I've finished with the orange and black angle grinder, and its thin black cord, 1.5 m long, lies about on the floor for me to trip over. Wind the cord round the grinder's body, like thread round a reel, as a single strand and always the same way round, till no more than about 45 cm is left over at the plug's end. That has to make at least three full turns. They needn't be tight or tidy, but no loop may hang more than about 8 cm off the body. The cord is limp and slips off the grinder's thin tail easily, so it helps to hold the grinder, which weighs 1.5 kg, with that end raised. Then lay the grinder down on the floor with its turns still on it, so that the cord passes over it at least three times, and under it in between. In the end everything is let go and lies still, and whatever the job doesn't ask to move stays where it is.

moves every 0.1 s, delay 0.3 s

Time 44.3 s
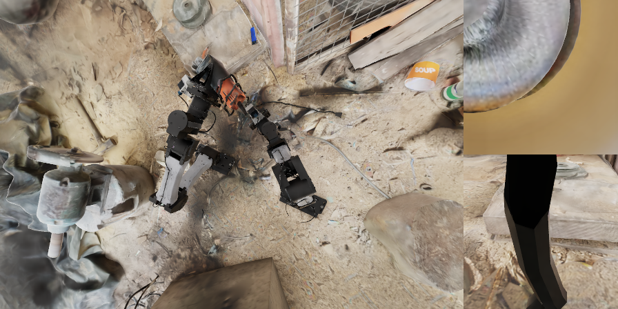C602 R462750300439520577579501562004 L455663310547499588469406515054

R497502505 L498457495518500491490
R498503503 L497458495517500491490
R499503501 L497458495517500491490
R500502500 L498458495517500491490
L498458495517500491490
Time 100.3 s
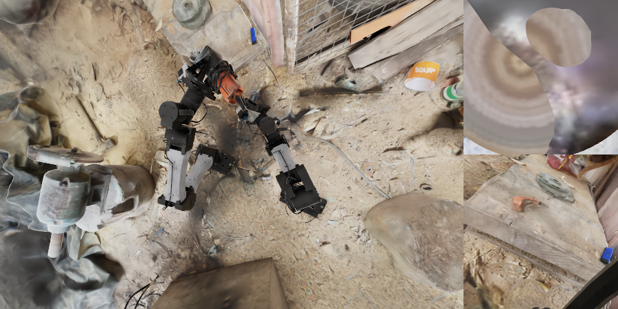C602 R463741304443521579568458560003 L455660314560491579462410519054

R514430469531505460497 L498456489524499501490
R510422471530506463497 L498458489524499501490
R512420474529508464497 L498460490523499502490
R511415478526510472497 L498461490523499503490
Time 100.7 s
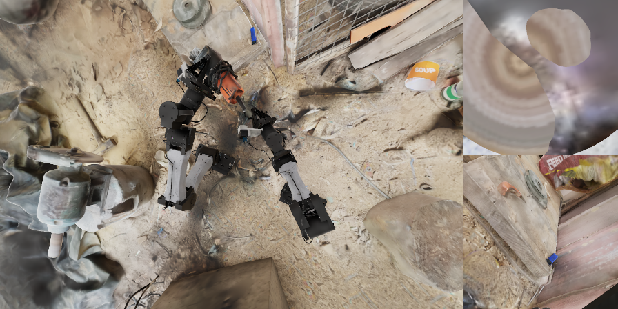C602 R471728290450517585536415539003 L455659314560489579464408515054

R508413479522510479497 L498461490524498503490
R505412480517510488497 L499461489524499504490
R504411480514510495497 L498461490524498504490
R504411480513510500497 L498461490524498504490
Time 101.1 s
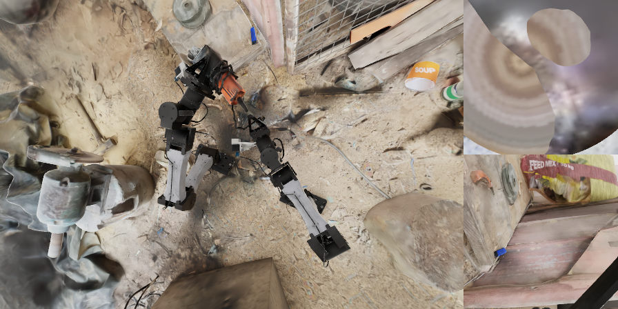C602 R470707281456512589506401516003 L455658314560489579468406510054

R504410479512509502497 L498461490524498504490
R506409479511509504497 L498461490524498504490
R506409480511509505497 L498461490524498504490
R511411487510509505497 L498461490523499503490
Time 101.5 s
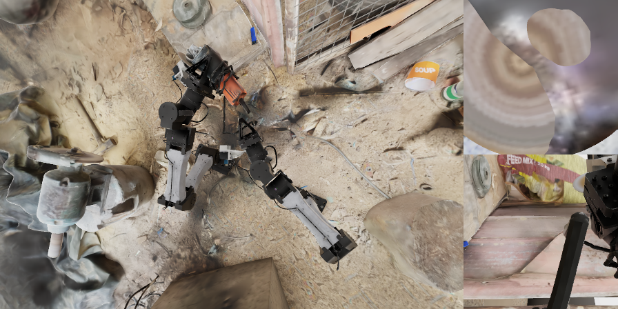C602 R466684275461505592498400505003 L455658314560488579475403505054

R516414493510508504497 L498461490523499502490
R523413500510507504497 L498461490522499502490
R526412502511504505497 L499461489522499501490
R534421509510503505497 L499462490521499501490
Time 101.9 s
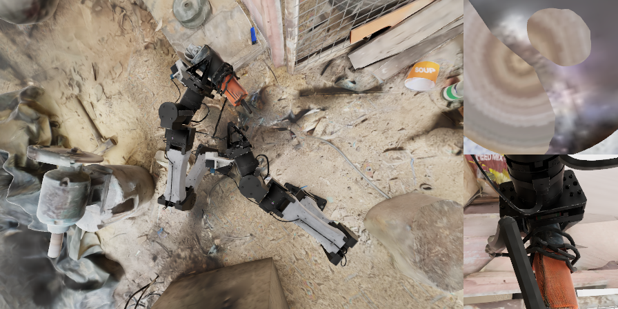C602 R463659271465497594500400497003 L455658314560488579482402499054

R540431515509501504497 L498461490521499500490
R539451522507499503497 L498461490520500499490
R533465527505496502497 L498462490519500497490
R507478528504490502497 L498462490519500497490
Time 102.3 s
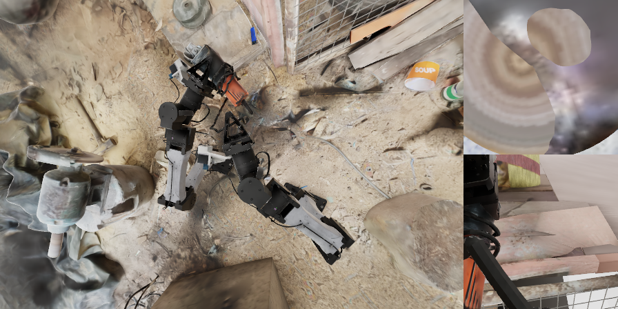C602 R469636275472490595502401490003 L455658314560488579486401496054

R484481528504486503497 L498462490519500497490
R464483522505481506497 L498462490518500497490
R459481518505480509497 L498462490518501496490
R461477513505479512497 L498462490518501496490
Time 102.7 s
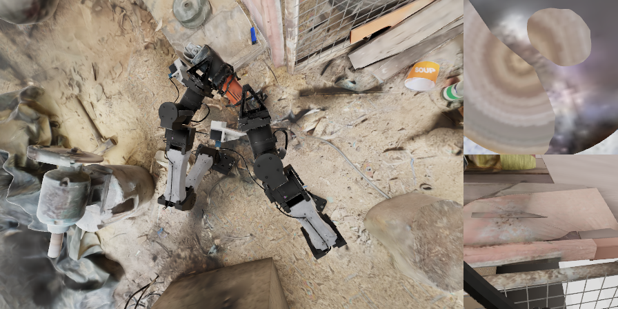C602 R480630287475490596501401490003 L455658314560488579488401495054

R464471511506479515497 L499462490518501496490
R474471518503479522497 L499462490516501494490
R483474526499478527497 L499462490514502491490
R501479526491480535497 L498462490511503487490
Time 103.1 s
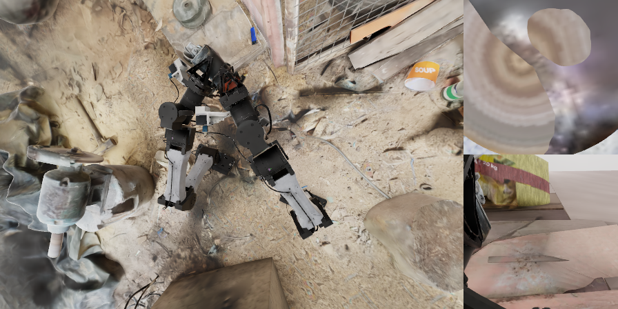C602 R462637301456496590504400498003 L455658314560488579489401494054

R513483520485480540497 L498462490509504484490
R521494513478480543497 L499461489507505481490
R524506514473480543497 L499460489506506479490
R522520513467481541497 L499460489506505479490
